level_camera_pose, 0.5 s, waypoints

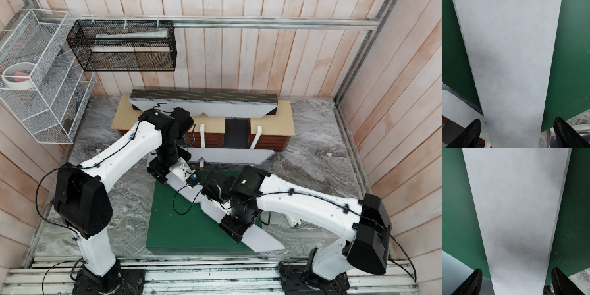R 64 752 246, 1 100 -1, 62 0 78, 74. L -147 753 411, -2 100 -2, -63 -3 -78, 74. Camera 898, 1 83 56, 100 -1 0
R516688312501600499562500578074 L463688353498600498437497422074

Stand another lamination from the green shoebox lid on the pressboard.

R515689313499600501563500578073 L464689353500600500438500422073
